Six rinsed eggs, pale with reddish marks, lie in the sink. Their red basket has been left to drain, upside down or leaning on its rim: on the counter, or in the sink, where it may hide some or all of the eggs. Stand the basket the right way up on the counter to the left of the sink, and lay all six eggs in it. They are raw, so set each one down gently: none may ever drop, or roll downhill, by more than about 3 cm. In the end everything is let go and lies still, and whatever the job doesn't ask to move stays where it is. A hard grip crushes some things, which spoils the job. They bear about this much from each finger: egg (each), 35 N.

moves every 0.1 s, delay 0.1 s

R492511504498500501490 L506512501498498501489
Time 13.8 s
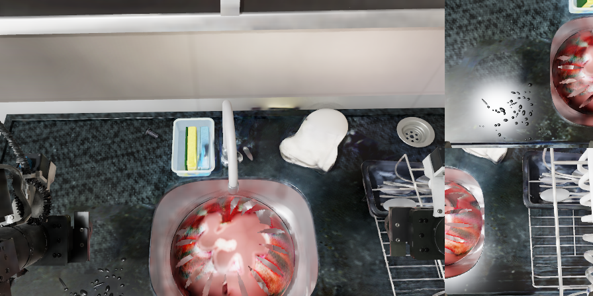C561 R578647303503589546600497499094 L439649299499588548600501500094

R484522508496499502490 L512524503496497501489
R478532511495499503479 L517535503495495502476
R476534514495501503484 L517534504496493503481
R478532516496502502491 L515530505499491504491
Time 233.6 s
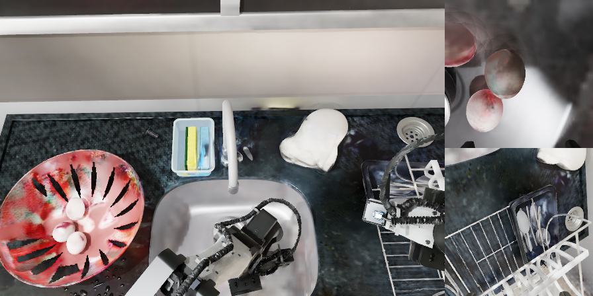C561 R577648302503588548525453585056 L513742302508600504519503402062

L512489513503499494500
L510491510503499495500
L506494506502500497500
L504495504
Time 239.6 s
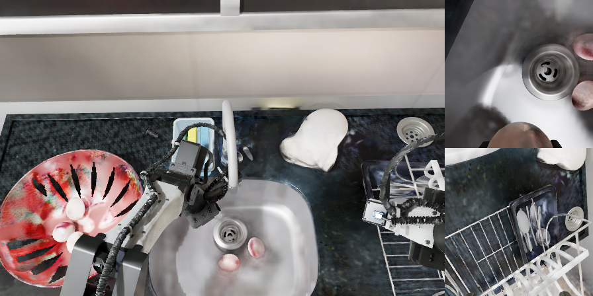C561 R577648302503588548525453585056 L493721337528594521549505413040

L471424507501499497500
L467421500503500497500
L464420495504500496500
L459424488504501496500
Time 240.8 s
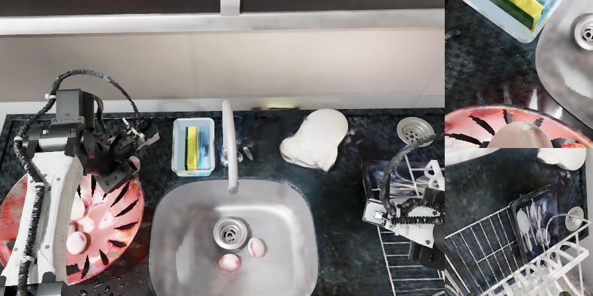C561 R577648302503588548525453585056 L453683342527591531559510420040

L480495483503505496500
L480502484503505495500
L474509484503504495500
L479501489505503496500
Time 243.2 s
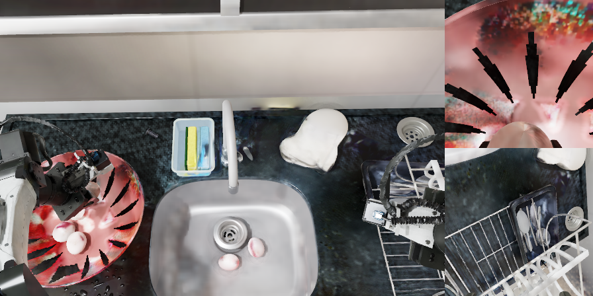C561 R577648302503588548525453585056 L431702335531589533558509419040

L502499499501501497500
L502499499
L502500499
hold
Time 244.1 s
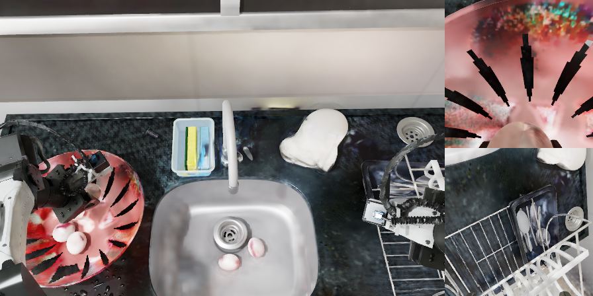C561 R577648302503588548525453585056 L432703334535588533558508419040

L499532505499497500500
L498525508500496500500
L498518510501496501500
L498514508502497501500
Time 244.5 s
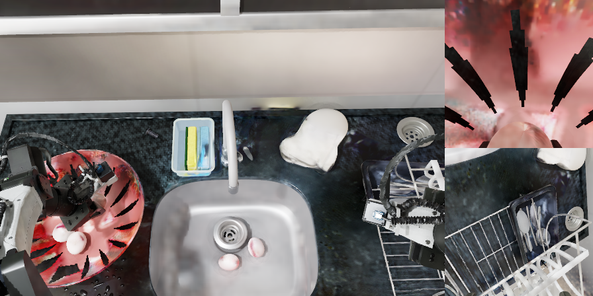C561 R577648302503588548525453585056 L432713333536588531558505419040

L498513507
L499512505
L500509505
L500508504
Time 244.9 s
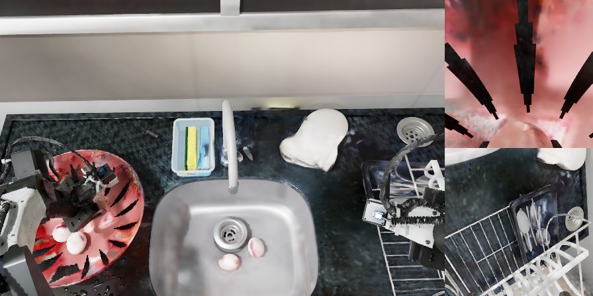C561 R577648302503588548525453585056 L432717334535588533559507419040

L499509504
L500511503
L500510502
L500507503
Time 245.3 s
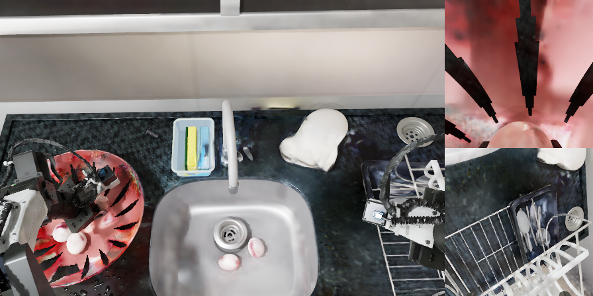C561 R577648302503588548525453585056 L432719334535588533559507419040

L500503503
L500502503
L500502503
L500502502
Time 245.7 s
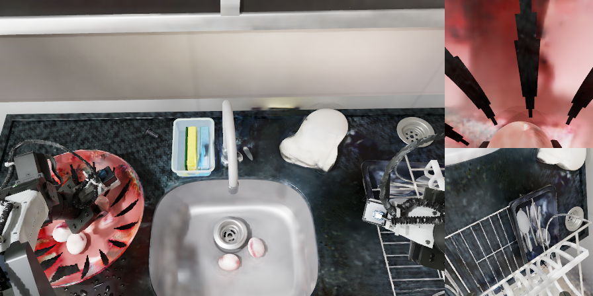C561 R577648302503588548525453585056 L432720335535587534559507420040

L500502502
L499502501
hold
hold
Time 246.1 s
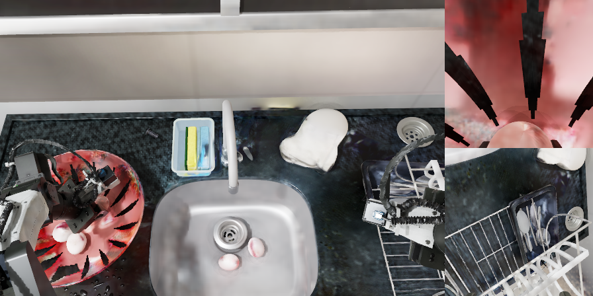C561 R577648302503588548525453585056 L432720335535587534560507421040

hold
hold
L499500500500500501514
L499500500500500501513
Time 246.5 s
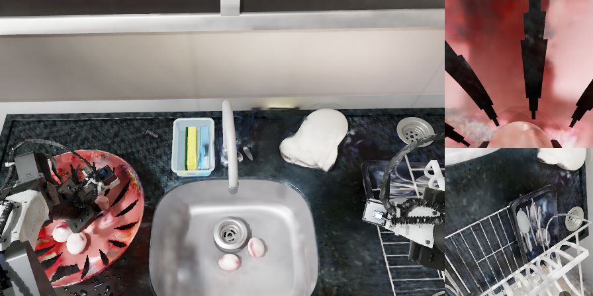C561 R577648302503588548525453585056 L432720335535587534561507421040

L499500500500500500508
hold
hold
hold
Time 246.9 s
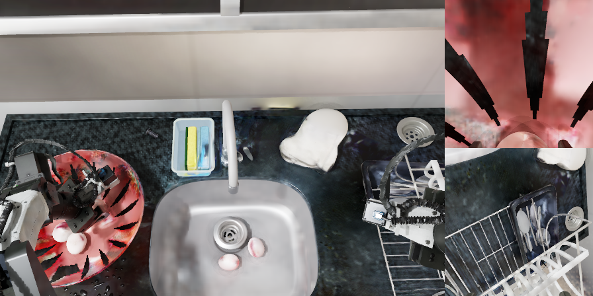C561 R577648302503588548525453585056 L431720335534587534561507421052

L498486498
L496473496
L495451495500496498500
L494430494501492496500
L502414499502486493500
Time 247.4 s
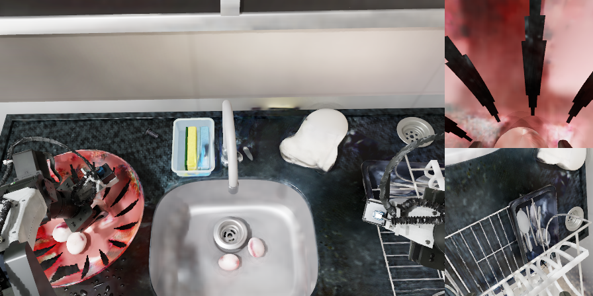C561 R577648302503588548525453585056 L431717335535588533562505422052

L505428499502488494500
L516431501501486491500
L529438504499485488500
L542433511499483487500
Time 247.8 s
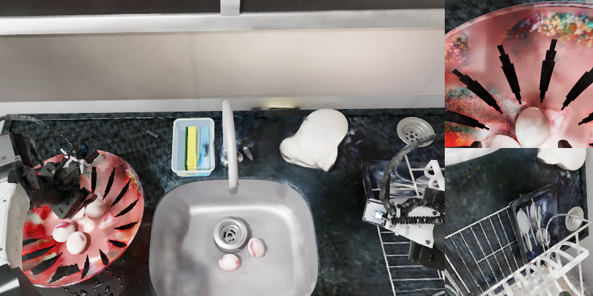C561 R577648302503588548525453585056 L430699337532586540572505431052

L555429518501484487500
L542442511502488490500
L541447511501487490500
L539458509500487491500
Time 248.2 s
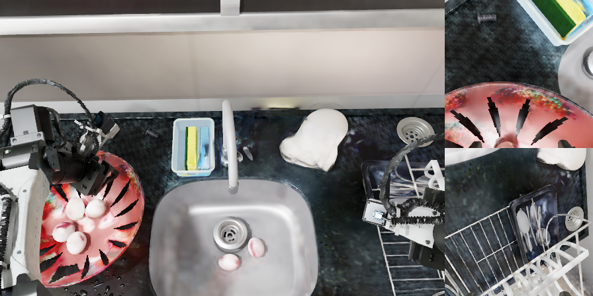C561 R577648302503588548525453585056 L444685344535583543580497440052

L541461512501487492500
L545466513501488493500
L530471510502490496500
L526474513504489496500
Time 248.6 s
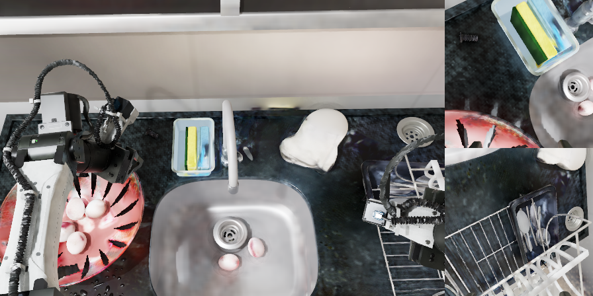C561 R577648302503588548525453585056 L457680347537582544585489449052

L529480515505489496500
L535483519506488496500
L531484516506492497500
L529493514506491496500
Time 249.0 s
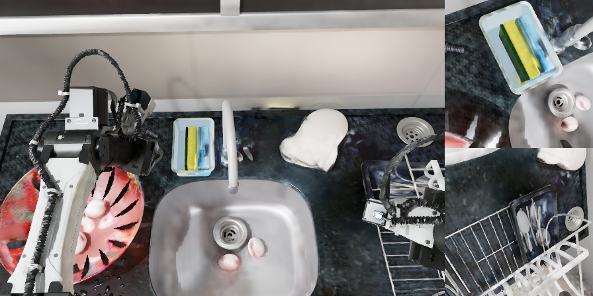C561 R577648302503588548525453585056 L468678349537581546589485456052

L526503513506490495500
L531511512505489495500
L525501511506492496500
L525499510509492496500
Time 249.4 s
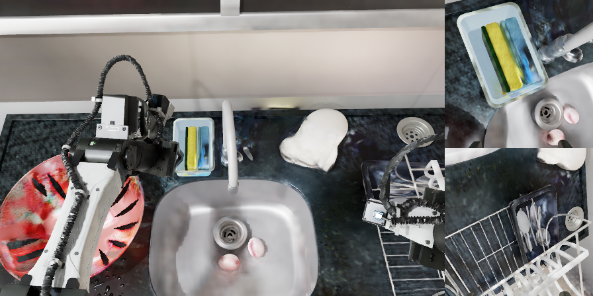C561 R577648302503588548525453585056 L477684350536581546591480464052

L521505508509491496500
L522515503508491496500
L519499506510493496500
L518493506512493496505
